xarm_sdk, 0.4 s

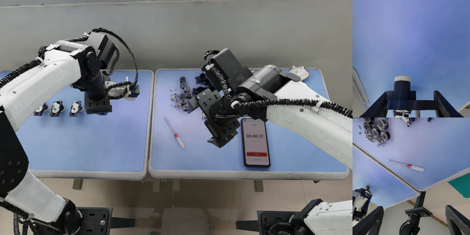R 239 -46 150, 6 43 -90, -76 -57 -32, 85. L 333 250 90, 8 15 -99, -98 -16 -11, 61. Camera 4 -7 711, 41 4 -91, 2 -100 -4
right.set_servo_cartesian([238.6, -46.0, 149.9, -160.6, 16.8, -47.4])
right.set_gripper_position(770)
left.set_servo_cartesian([332.9, 250.3, 89.9, -173.8, 7.5, -80.1])
left.set_gripper_position(547)

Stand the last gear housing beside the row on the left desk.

right.set_servo_cartesian([238.6, -45.9, 149.6, -160.6, 16.8, -47.4])
right.set_gripper_position(777)
left.set_servo_cartesian([350.2, 303.6, 72.1, -177.8, 32.1, -89.3])
left.set_gripper_position(451)
